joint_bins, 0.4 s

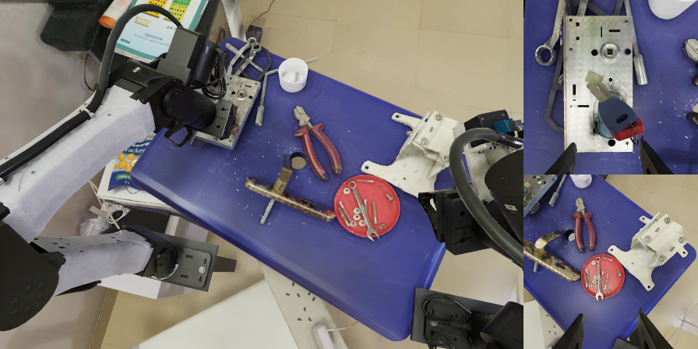R joints 54 59 67 -68 14 28, 171 -140 234, 48 27 -83, 40 -92 -7, 46. L joints -15 79 55 -46 -2 -6, 294 240 103, 34 -5 -94, -15 -99 0, 56. Camera 33 35 664, 27 16 -95, 20 -97 -10

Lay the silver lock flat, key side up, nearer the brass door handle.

141 130 125 132 133 135 128 128 134 122 140 128 128 153
